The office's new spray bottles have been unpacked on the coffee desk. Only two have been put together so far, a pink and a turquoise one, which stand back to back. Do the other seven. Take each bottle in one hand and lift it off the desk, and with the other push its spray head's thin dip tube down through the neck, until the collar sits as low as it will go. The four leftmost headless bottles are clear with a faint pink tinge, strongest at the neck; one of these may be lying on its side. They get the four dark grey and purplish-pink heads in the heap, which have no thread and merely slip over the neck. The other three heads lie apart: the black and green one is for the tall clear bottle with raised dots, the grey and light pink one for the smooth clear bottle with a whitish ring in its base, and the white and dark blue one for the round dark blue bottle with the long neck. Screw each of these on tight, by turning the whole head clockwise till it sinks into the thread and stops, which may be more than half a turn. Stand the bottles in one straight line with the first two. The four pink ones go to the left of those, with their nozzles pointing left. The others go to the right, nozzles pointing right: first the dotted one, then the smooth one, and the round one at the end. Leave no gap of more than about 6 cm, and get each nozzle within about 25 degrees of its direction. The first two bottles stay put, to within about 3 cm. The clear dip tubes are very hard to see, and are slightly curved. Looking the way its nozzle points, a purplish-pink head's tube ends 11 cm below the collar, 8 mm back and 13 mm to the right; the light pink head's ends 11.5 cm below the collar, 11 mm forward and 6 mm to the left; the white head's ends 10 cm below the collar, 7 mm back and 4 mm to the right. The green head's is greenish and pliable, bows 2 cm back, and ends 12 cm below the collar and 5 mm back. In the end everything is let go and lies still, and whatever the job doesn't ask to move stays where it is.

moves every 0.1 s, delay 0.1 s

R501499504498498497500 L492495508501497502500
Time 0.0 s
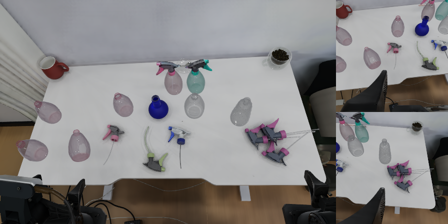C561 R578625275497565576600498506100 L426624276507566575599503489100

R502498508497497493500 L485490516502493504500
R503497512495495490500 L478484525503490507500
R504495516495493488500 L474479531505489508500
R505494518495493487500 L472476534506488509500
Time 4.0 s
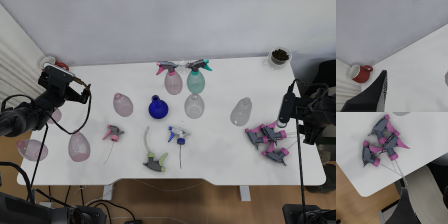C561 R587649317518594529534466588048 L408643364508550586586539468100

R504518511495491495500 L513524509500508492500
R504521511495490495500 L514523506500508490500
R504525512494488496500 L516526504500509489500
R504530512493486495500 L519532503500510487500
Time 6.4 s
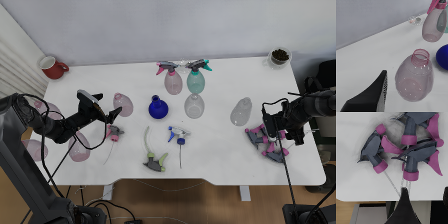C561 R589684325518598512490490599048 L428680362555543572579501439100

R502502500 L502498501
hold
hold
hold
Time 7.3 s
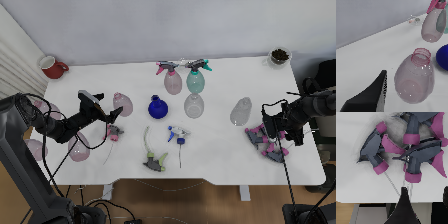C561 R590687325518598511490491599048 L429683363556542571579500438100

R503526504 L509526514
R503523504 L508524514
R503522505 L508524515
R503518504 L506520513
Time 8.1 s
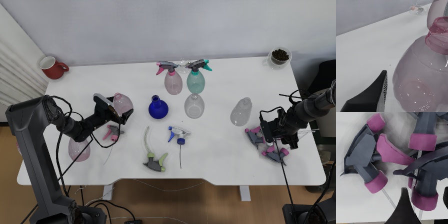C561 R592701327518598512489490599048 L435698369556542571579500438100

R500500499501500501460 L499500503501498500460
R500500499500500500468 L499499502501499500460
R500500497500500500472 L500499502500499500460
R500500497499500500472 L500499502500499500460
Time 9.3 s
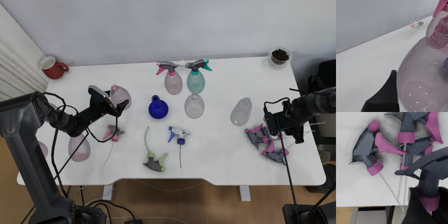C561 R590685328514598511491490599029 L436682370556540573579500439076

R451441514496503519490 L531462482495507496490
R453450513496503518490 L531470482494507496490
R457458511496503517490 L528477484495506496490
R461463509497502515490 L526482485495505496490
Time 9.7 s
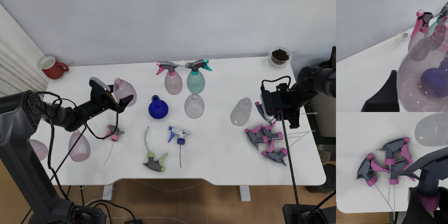C561 R577669333496600507498493600029 L445669366563539567575495434076

R471472507498501511490 L519488488495504498490
R470472508498501511490 L520489488495504498490
R467470509498502513490 L522489486495505498490
R462467511498502515490 L526488485495505497490
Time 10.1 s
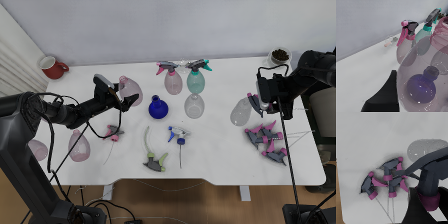C561 R569661336483599504502496600029 L452664364567539563572490431076

R469473508498502512490 L521491487496504497490
R468474508498502512490 L521492487496504497490
R465474508497503513490 L524492486496505497490
R461471510496503515490 L528490485496506497490
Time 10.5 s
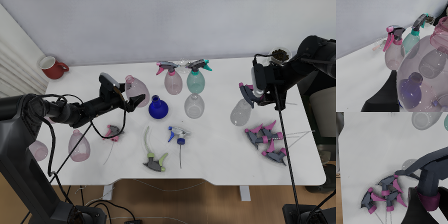C561 R560652339471596504506497600029 L460661360571538559568485428076

R468477507497502512490 L522493488496505498490
R467477507496502513490 L522494488496505497490
R464476508496502514490 L524495487496505497490
R459472510496503516490 L528494485496506497490
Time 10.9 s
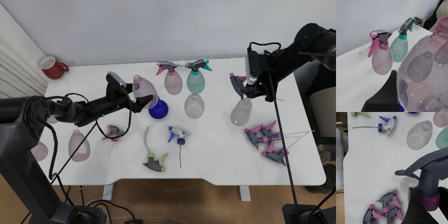C561 R551646343459591503509501600029 L468658357576537554563480425076

R466477507497502513490 L522495487496505497490
R465477507497502513490 L522496488496504497490
R463476508496502514490 L525496487496505497490
R458472509496503516490 L530496486496506496490
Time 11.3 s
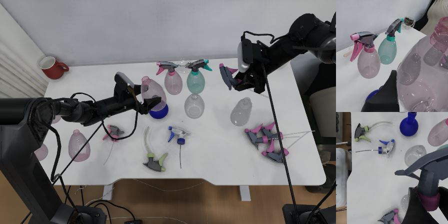C561 R541640346447585502513506599029 L476657354580537548558476422076

R466477506497502513490 L522496489497504496490
R465477506497502514490 L522497491497503496490
R463476507497502515490 L525498492497503496490
R457473509496502517490 L530500490496504495490
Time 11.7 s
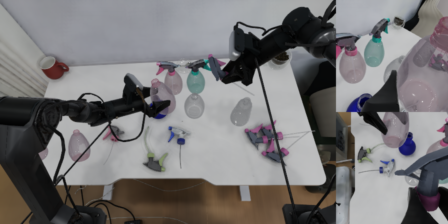C561 R531634350436577502516510598029 L484656350583535542553472420076

R466477506497501513490 L523500493497503496490
R465478506497501513490 L522502494497503496490
R462477507497502515490 L524505494497504496490
R456475508497503517490 L529507493496504495490
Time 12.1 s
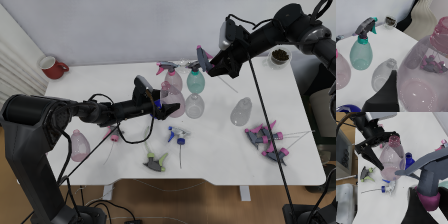C561 R520629353426567502517516597029 L493657346586534537548468418076

R466479506498502513490 L522505495497503496490
R465480508498502513490 L521507496497503496490
R463481510498503514490 L520510497498502496490
R462482510498503515490 L521512497498502497490
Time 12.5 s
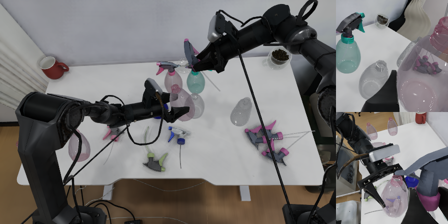C561 R510625356418557502517522596029 L501660344589531533543464417076

R464482508498502514490 L519511497498502497490
R470486506499502511490 L515510499
R475490504500501509490 L511509501
R479493503500501507490 L508508501
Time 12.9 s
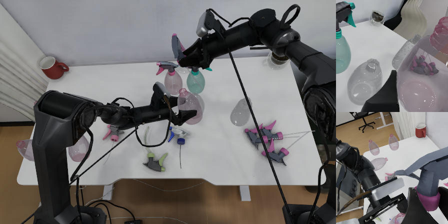C561 R500623359412547504518527595029 L506665343591530530540460418076

R481494503501501506490 L506507501500501499490
R484493503501501505490 L505505501
R485492502502500505490 L505504501
R486492502502500505490 L505504500
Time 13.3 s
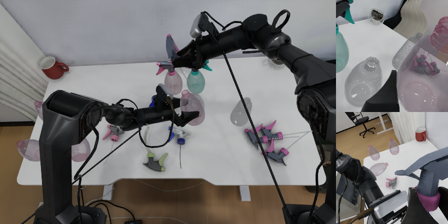C561 R496625360410543505519529594029 L508667343591530529540460418076

R486492502502500505490 L505504500
R487492501502500505490 L504504500
R490491501502499504490 L503502501
R492490500502499503490
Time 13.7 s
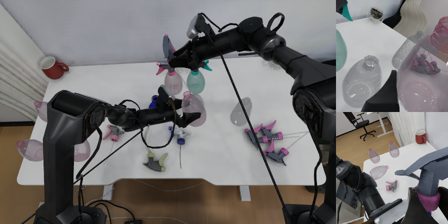C561 R493625360409541505519530594029 L510669343591530529540460418076

R494490500502499503490
R494490499502499503490
R494491499502499503490
R495491499502499503490
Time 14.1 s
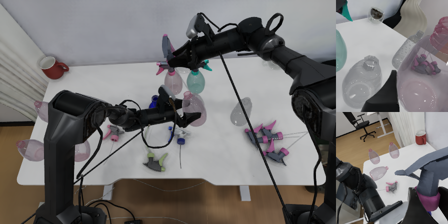C561 R492625361409540505518529594029 L510669343591530529540460418076

R496492499
R497495499
R499497499
hold
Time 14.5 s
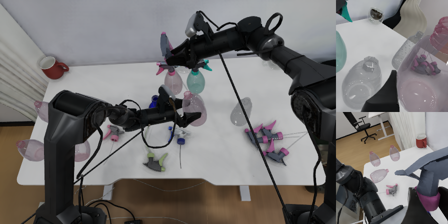C561 R491623361408538506518528594029 L510669343591529529539460417076

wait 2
R501501498
R502502497
R503505496501500502490
R504506495502501503490
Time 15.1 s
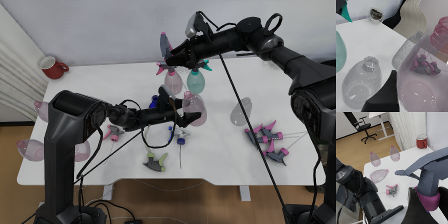C561 R491624360408538505517528594029 L510669343591529529539460417076

R505507495
R505507497
R506507498
R507506499
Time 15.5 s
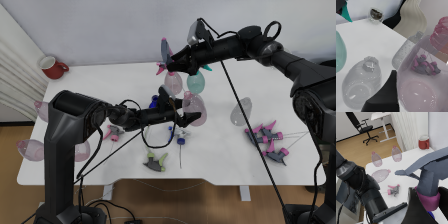C561 R491627358407535505515527595029 L510669343591529529539460417076

R507506499
R508506500
R509506500
R509505501
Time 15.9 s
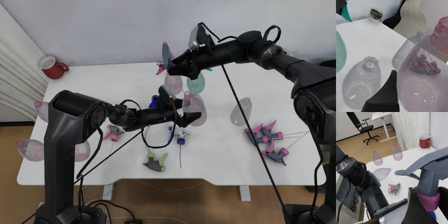C561 R492629356406535505515527595029 L510669343591529529539460417076

R507503502
R506501503
R506500503
R506500503
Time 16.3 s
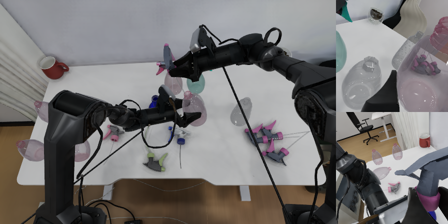C561 R493630356406535505515527595029 L510669343591529529539460417076

R506500503
R504499502
R502499501
hold
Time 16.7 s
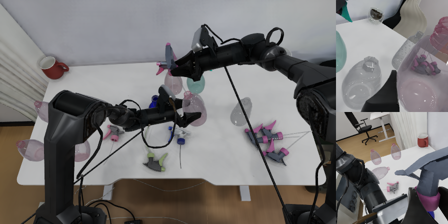C561 R494630356407535506516527595029 L510669343591529529539460417076

hold
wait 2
R502503499 L499497500
R504506497 L498494501
R506510495 L496489503
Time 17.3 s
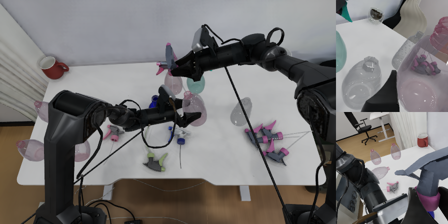C561 R494631356407535506517527595029 L510669343591529529539460417076

R508512493499501500490 L495484505
R510514493495502503490 L493481505
R510514494492504505490 L492483505
R507509496494503505490 L493488505
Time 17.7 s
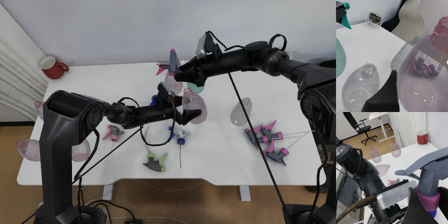C561 R497635354406535507519530594029 L510664344592528529538460417076

R505508496494502505490 L495494503
R503507496494501506490 L496497502
R503509495494501505490 L496497502
R502511495494501505490 L496497502
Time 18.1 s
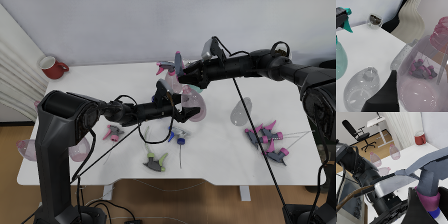C561 R499637353405530510521537591029 L509662345592528529538460417076

R502512495494501505490 L496497502
R502511496494501504490 L496498502
R502510496495500504490 L496498502
R501508496496499503490 L497499502
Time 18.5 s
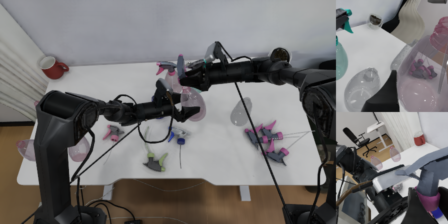C561 R500639353404527512523542588029 L509662345591528529539460417076

R500506496497499502490 L498499501
R500505496498499502490
R499504497
R499504497
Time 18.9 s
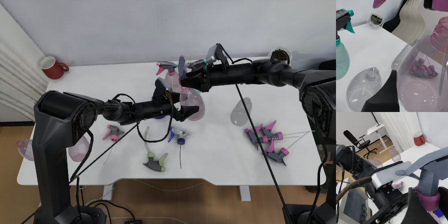C561 R501640353404525512523544587029 L508662345591529529539460417076

R499504497
R499503497
R500502498
R500500499
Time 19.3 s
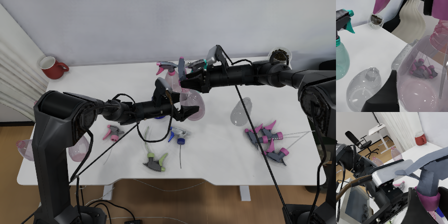C561 R500641352404524511521545587029 L508662345591529529539460417076

hold
hold
R503506498
R507510497500499500490
R504510495
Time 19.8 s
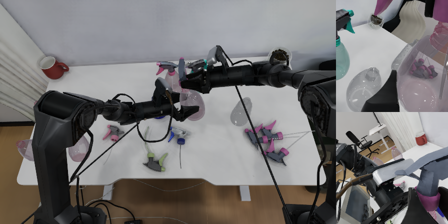C561 R501642351404524511521545587029 L508662345591529529539460417076

R500506493
R496503491
R494502490
R495502491
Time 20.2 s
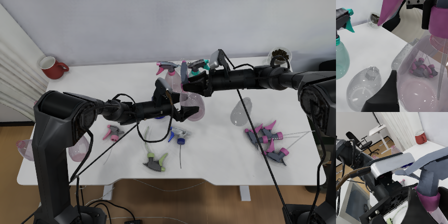C561 R502644351403523511521546586029 L508662345591530528539460417076

R495502491
R493503492
R492504493500497499490
R491505495500497499490
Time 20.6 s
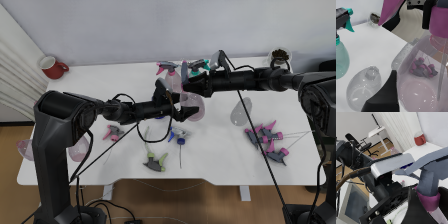C561 R502644350403523513522546586029 L508662345591530528539460417076

R490506496500497499490
R490506495500497498490
R492506494500497498490
R495505492499498498490
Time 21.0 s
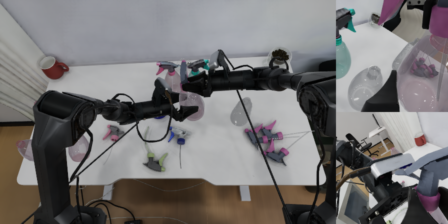C561 R502644351403522512521545587029 L507662346591530529539460417076

R497504491
R499503490499498498490
R501502488499498498490
R503502487500497498490
R504501488500497498490
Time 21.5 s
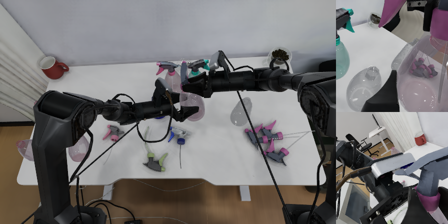C561 R502644350403522512522546586029 L508662345591530528539460417076

R502501489500497498490
R501501490500497498490 L498501502
R498503493502496497490 L498501502
R495505495504495496490 L498501503
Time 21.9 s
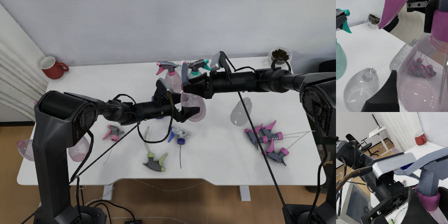C561 R502644349403522512522547586029 L509661344592529527538460416076

R494506497506495495490 L497501503
R494507497505495495490 L498501502
R496508497509493492490 L498501502
R498509497512492489490 L499501501
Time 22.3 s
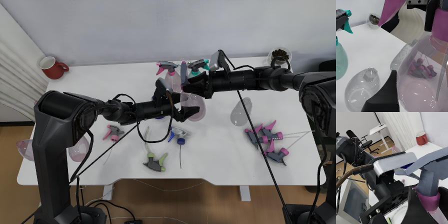C561 R502644349403524511520542589029 L508661345592529528538460417076

R500510496513492488490
R502511496511493489490
R502511496507495492490
R502510495504497493490
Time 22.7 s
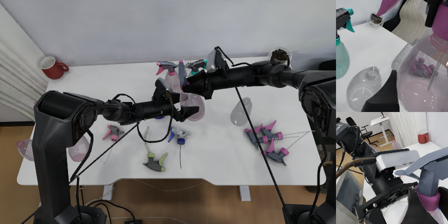C561 R502644350405529508517530594029 L508662345591530529539460417076

R501510495502498494490
R501510495501498495490
R501510495501498495490
R501510495501498495490
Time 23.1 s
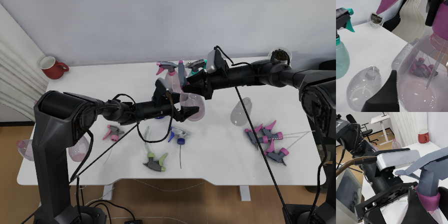C561 R502644350405530507516528594029 L508662345591530529539460417076

R501510496501498495490
R501509497500499496490
R501508497 L500498501
R501506498 L500497501
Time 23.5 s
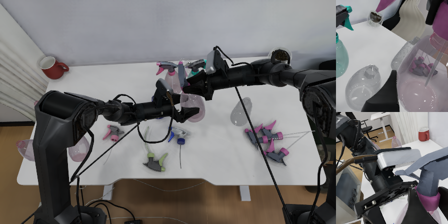C561 R502645349406533507516527595029 L508663344591531528539460417076

R501505499 L500496502
R501505499 L500497502
R501505499 L500497501
R501504499 L500497501
R500504499 L500496501
R500503499 L500497501
R500503499 L500497501
R501503500 L500497501
R501502500 L500497501
L500497501
L500497501
R499498501 L500497501
R498494503 L500497501
R497489505498500501490 L500498501
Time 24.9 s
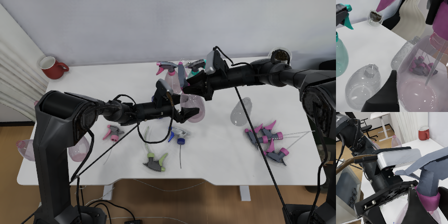C561 R502645349406534507516527595029 L508663344591531528539460417076

R496485508497501502490 L500498501
R497485509492504506490 L500498501
R499486509487507511490
R500488508486508512490 L501502499
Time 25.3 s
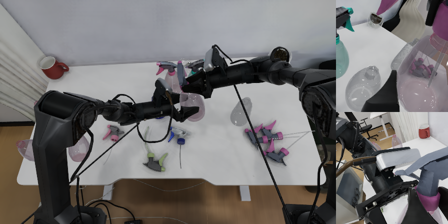C561 R501644350406534506517532593029 L508662345591529528539459417076

R501489508487507513490 L501502499
R501489507492505510490 L501502498
R501488507496504507490 L501502498
R501488507499503505490 L501502498
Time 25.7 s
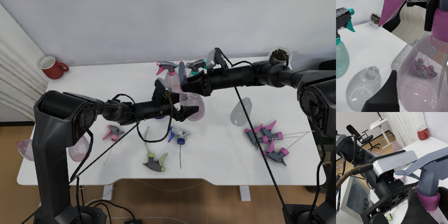C561 R501644350404528507520545587029 L508662345591529529539459418076

R501488507499502505490 L501502498
R501488507500502505490 L501502499
R501487507500502505490 L501502499
R500489506500502504490 L501502499
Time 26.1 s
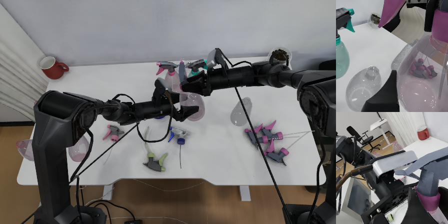C561 R501644350404527507520546587029 L508662345591529529539459418076

R500490505501502503490 L500503498
R500492505 L500504497
R500493504 L500505497
R500494503 L500505497
